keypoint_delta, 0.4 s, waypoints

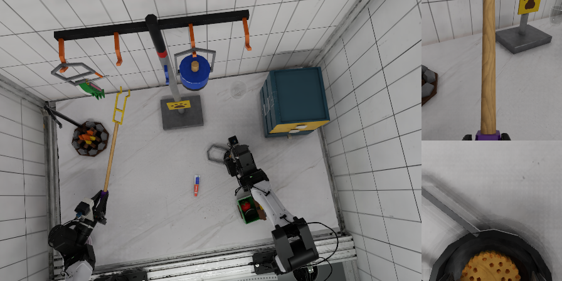R 103 1135 150, -19 88 44, 93 1 37, 60. L -382 1029 -1, 37 27 89, 93 -2 -38, 20. Camera 1164, 0 98 19, 100 0 0

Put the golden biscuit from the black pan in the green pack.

R500508496494499499502499504 L500500500490501504510500496
